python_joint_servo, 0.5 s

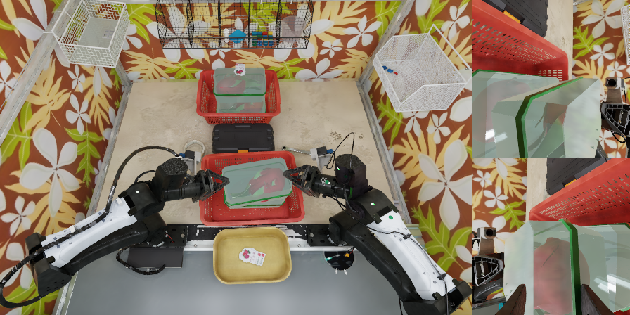R joints 27 21 23 -32 -31 60, 143 -133 179, 42 80 -43, 2 -48 -88, 48. L joints -52 32 24 -21 15 -73, 123 78 176, 31 -83 -46, 2 -48 88, 43. Camera -185 27 887, 49 1 -87, 0 -100 -1
right.servo_j([0.479, 0.366, 0.407, -0.550, -0.544, 1.048])
right.gripper.move(0.048)
left.servo_j([-0.907, 0.553, 0.422, -0.364, 0.263, -1.266])
left.gripper.move(0.043)

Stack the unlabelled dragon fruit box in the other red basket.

right.servo_j([0.484, 0.365, 0.405, -0.554, -0.547, 1.051])
right.gripper.move(0.044)
left.servo_j([-0.907, 0.556, 0.430, -0.378, 0.259, -1.266])
left.gripper.move(0.036)
